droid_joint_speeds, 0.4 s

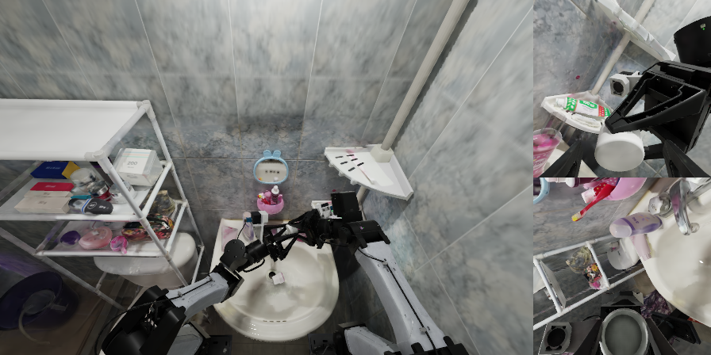R joints 9 69 69 -51 -42 62, 278 -74 279, 37 73 -57, -43 -41 -80, 37. L joints -36 77 27 60 25 -38, 268 -58 274, 46 -87 16, -78 -31 54, 72. Camera -79 28 867, 71 -2 -71, -1 -100 2

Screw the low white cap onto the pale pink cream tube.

[0.00, 0.00, 0.00, 0.00, 0.00, -0.01, 1.00, 0.01, -0.01, 0.01, -0.03, 0.01, 0.01, 0.89]
